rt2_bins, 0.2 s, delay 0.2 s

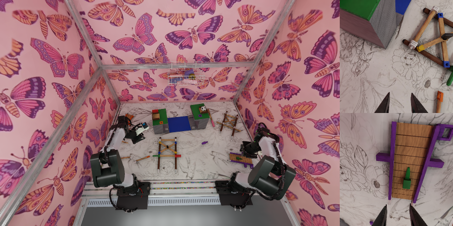R 181 -404 82, 10 7 -99, -99 11 -9, 30. L 300 265 118, 29 -50 -82, -87 -50 0, 27. Camera -121 73 886, 64 0 -77, -2 -100 -1

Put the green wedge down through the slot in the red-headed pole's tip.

0 128 128 129 129 128 128 173 128 128 128 128 128 128 180
